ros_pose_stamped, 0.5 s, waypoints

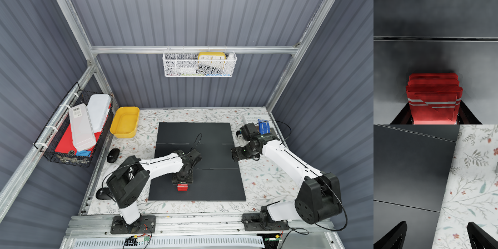R 288 -230 120, 25 4 -97, 17 -98 0, 77. L 188 79 33, 0 0 -100, 0 -100 0, 51. Camera -113 67 887, 63 -2 -78, -2 -100 1
right_pose: {position: {x: 0.2877, y: -0.2304, z: 0.1204}, orientation: {x: -0.988, y: -0.086, z: -0.129, w: 0.011}}
right_gripper: {position: 0.0773}
left_pose: {position: {x: 0.1877, y: 0.0787, z: 0.0326}, orientation: {x: -1.000, y: 0.000, z: 0.002, w: 0.002}}
left_gripper: {position: 0.0513}

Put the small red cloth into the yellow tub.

right_pose: {position: {x: 0.2871, y: -0.2308, z: 0.1197}, orientation: {x: -0.988, y: -0.084, z: -0.126, w: 0.009}}
right_gripper: {position: 0.0775}
left_pose: {position: {x: 0.2180, y: 0.0981, z: 0.0826}, orientation: {x: -1.000, y: 0.000, z: -0.002, w: 0.001}}
left_gripper: {position: 0.0450}
